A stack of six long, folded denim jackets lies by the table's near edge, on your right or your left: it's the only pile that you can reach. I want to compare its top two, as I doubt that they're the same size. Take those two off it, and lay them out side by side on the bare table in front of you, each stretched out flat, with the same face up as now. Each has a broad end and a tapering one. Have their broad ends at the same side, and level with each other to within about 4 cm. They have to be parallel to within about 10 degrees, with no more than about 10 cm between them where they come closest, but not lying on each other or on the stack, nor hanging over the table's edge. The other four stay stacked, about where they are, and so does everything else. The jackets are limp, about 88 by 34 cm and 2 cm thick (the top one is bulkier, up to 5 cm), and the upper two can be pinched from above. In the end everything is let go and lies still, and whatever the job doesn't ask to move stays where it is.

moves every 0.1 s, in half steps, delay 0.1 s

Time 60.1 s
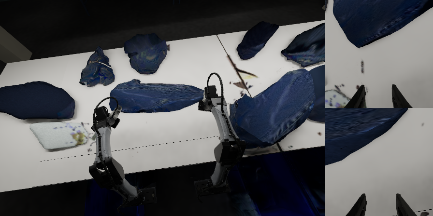C563 R564706352500593536599505488043 L404706335486585551581540456040

R554428421488502497500 L500484424476508507506
R564428417488504497500 L505482410472510507500
R546432424490502499500 L500486430478510509500
R548434422492502498506 L500482428476510509500
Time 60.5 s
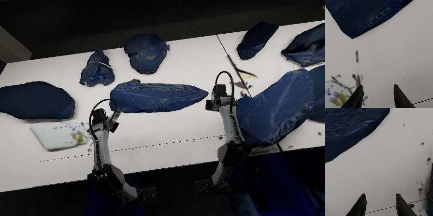C563 R575701349503594535599503484043 L406702325487589544581534453046

R548438420492502498506 L502482424474510507500
R558438417492504498500 L505482410470510504500
R542444422490502499500 L498482430478510507500
R544452420490502497500 L500478428478510507500
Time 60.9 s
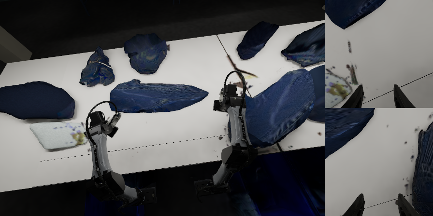C563 R587697346507593535598500480049 L408698314489593535582528450046

R544454420490502497500 L502478424476512507500
R554454419492502498500 L505478412472512505500
R538456422492502500500 L502482428476512505500
R540460420490502499500 L497488452482510507500
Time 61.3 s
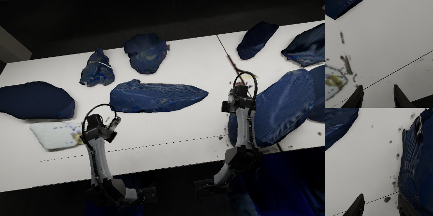C563 R599695342511593535597497476049 L410694304491596528582523447046

R538466420490502499500 L491496476488512507500
R546466416490502499500 L487500489489512509500
R532466422490502499500 L486498495493512510500
R534464424490502499500 L484498497493510510500
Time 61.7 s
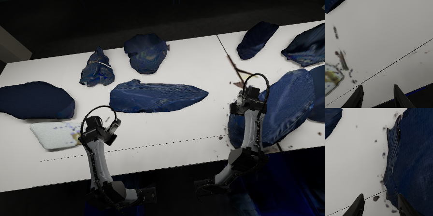C563 R611694338515593534596495472049 L411693300492597524582520446046

R534462428492502500500 L484498499495510510500
R538462428492502500500 L486496499496510508500
R530460433494502502500 L490500501498508506500
R521460439494502502500 L494504502
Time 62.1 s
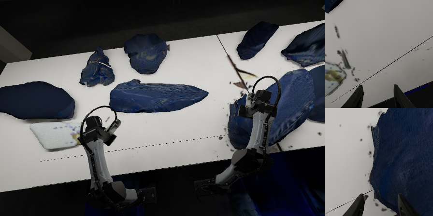C563 R622694333519593532594492468049 L410692300489597523579522443046

R509466444492500502500 L496508502
R501472446492498504500 L498508502
R497476448490498505500 L500508502
R495478450490500505500 L500506502
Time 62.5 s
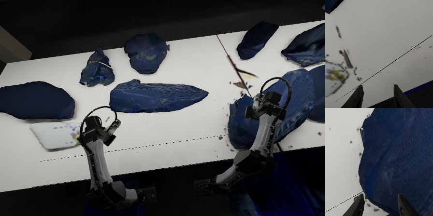C563 R630691330523592533593489466049 L409692299488597523578523442046

R490480453492500508500 L500506502
R484486457490498507500 L500504502
R484488457489498509500
R482488459489498509500
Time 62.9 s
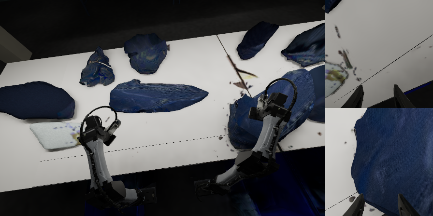C563 R634690328525591533593488465049 L409693300489597522578522442046

R482488459489500509500
R476488461489498509500
R470488462489498509500
R466488464489498511500
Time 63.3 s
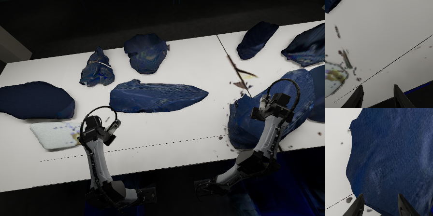C563 R636690327526591533592487464049 L409693300489597522578522442046

R464490464489498511500
R464490464489498511500
R464490462489498511500
R466490464491498510500
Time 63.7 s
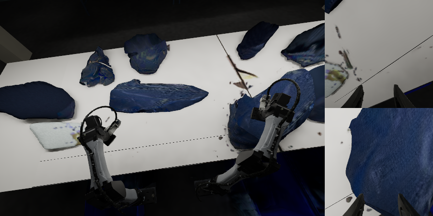C563 R636690327525591532593487465049 L409693300488597522578523442046

R472488470494498508500
R475484477496498506500
R481486481
R487492487
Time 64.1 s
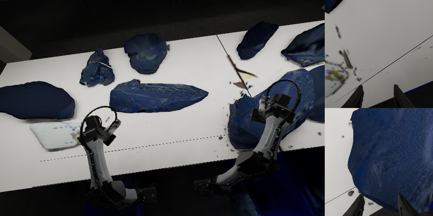C563 R634689324522593529593489465049 L409693300488597522578523442046

R494496496
hold
hold
R504502504
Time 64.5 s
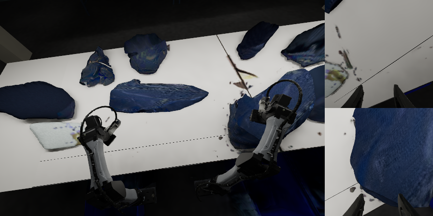C563 R632688322521593529593489466049 L409693300488597522578523442046

R504502504
R502502504
R502502504
R502502502
R504502502
R504502502
R502502502
R503530512494506504500
R503558520488512507500
R505568522483514509500
R503590526479514511500
